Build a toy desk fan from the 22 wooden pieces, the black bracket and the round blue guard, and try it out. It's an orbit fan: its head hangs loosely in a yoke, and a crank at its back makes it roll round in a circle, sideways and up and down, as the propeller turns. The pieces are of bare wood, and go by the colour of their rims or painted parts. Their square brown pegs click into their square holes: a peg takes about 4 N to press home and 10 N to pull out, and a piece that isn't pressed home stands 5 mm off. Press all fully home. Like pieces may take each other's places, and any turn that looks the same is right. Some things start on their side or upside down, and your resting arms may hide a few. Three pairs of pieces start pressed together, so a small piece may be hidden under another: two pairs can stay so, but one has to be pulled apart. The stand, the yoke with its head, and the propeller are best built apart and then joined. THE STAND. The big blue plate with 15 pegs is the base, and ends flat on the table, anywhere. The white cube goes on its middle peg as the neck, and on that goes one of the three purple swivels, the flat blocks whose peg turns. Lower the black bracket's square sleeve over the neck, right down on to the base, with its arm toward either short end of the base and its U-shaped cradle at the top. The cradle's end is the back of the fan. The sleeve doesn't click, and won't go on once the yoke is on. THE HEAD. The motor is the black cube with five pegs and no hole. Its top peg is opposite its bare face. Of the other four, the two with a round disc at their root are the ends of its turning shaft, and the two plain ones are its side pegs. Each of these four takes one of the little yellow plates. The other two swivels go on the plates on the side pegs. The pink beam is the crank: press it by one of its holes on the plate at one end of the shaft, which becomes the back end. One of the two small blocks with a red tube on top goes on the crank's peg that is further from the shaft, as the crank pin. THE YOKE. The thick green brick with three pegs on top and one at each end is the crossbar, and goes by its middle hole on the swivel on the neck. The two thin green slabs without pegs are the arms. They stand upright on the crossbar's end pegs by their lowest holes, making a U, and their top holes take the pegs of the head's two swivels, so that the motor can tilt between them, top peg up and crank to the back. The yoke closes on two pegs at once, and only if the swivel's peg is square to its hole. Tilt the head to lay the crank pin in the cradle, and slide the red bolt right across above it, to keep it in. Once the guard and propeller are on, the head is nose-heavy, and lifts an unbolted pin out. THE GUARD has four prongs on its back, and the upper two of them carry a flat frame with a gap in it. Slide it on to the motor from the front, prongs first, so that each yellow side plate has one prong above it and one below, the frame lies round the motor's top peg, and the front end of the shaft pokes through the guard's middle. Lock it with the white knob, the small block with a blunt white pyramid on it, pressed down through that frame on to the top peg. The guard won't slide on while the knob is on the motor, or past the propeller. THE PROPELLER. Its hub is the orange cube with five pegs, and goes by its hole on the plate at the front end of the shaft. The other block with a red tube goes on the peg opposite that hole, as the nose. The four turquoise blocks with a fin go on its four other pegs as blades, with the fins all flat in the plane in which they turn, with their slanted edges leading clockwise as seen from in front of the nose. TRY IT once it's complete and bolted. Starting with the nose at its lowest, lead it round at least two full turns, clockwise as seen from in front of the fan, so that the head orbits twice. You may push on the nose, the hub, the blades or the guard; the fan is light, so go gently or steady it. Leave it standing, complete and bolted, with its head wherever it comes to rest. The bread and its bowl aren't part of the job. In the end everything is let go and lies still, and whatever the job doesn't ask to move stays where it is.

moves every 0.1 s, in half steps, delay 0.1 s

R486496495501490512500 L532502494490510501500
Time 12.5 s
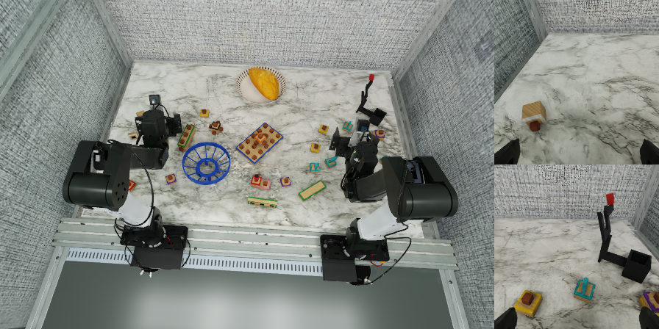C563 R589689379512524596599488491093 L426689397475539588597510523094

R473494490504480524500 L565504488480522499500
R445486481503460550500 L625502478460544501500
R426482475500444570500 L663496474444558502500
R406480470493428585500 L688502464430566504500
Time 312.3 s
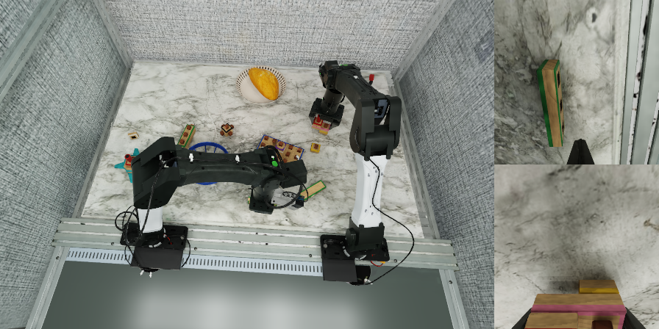C563 R572710401493600499595506468063 L514699318498600502486502401000

R500504498
R500504498
R500504498
R500504498
R500504498 L502524504502496504500
R500504498 L506548506505494508500
R500504498 L505560510505492508500
R500504498 L499558514504492506500
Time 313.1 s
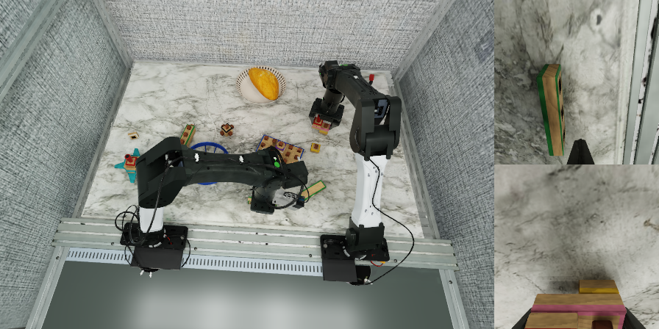C563 R572710401493600499595506468063 L515705318495600502487501401000

R502504498 L495540514504494502500
R500504498 L495528514504496500500
R500504496 L495518516
R500504498 L493512516
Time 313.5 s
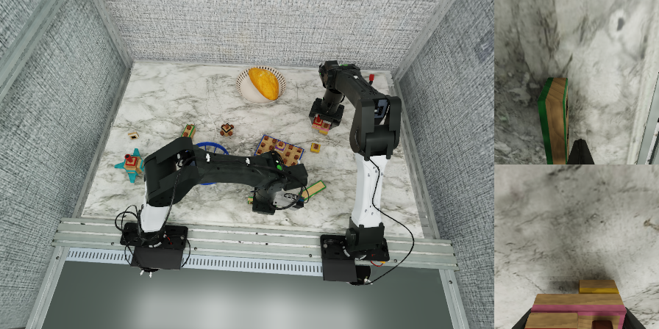C563 R572710401493600499595506468063 L516709320496600503489502401000

R500504498 L491510521
R500504498 L491508523
R500504498 L494508524
R500504498 L498504524
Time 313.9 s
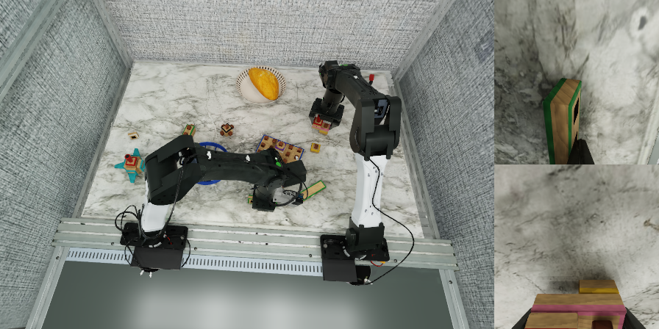C563 R572710401493600499595506468063 L515710323496600502491502400000

R500504498 L502498524
R500504498 L504494524
R502504498 L501484520
R500504498 L497476514
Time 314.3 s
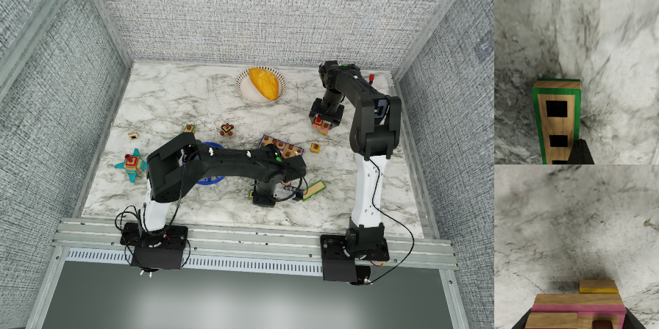C563 R572710401493600499595506468063 L516710327497600503491502400000

R500504498 L494452498502502506500
R500504498 L491430487502504506500
R500504498 L489442485502502506500
R500504498 L485458487
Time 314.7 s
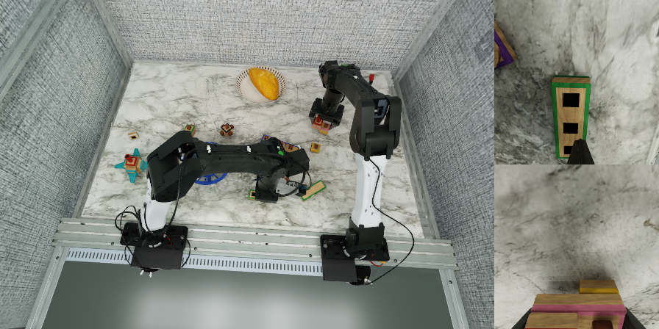C563 R572710401493600499595506468063 L518705328497600503490503400000

R500504498 L481472487
R500504498 L485476491
R500504498 L492476493
R500504498 L494476494
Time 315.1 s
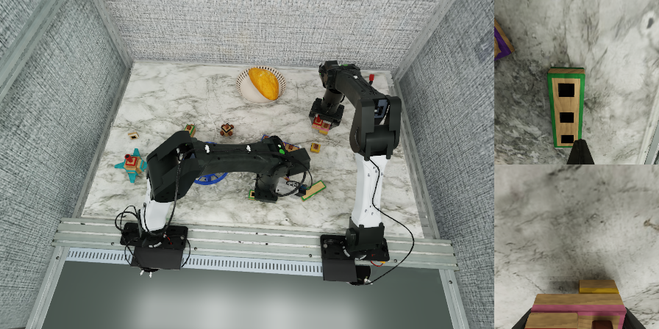C563 R572710401493600499595506468063 L516703327494600502490502401000

R500504498 L496480496
R500504498 L498486498
R500504498 L498494500
R500504498
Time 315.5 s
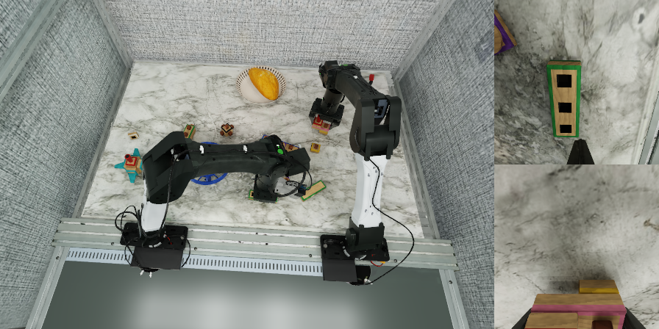C563 R572710401493600499595506468063 L516700326495600504490503401000

R500504498
R500504498
R500504498
R500504498 L504494532498486498515
R500504498 L506486564498470496515
R500504498 L493480617496446496523
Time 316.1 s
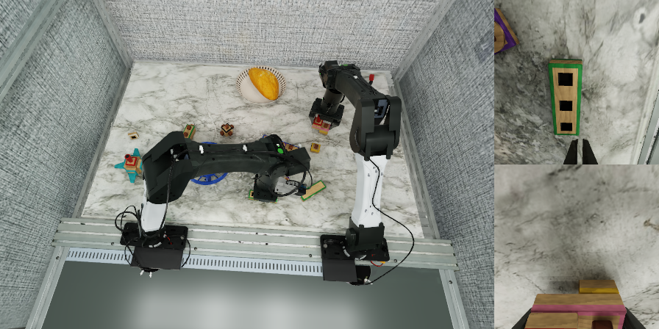C563 R572710401493600499595506468063 L517698329497600505494504400015

R500504498 L474486658490426499512
R500504498 L443504670486418505516
R500504498 L422514661483418509510
R500504498 L401522639481422511513
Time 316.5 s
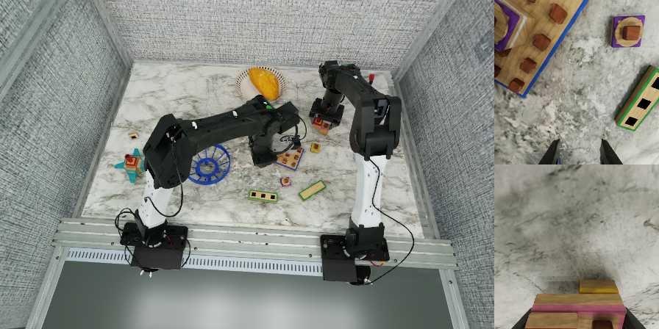C563 R572710401493600499595506468063 L511692360499600504536504407036

R500504498 L390524627479426511509
R500504498 L371530612479428513512
R500504498 L358534603477430514508
R500504498 L345542584477432515506
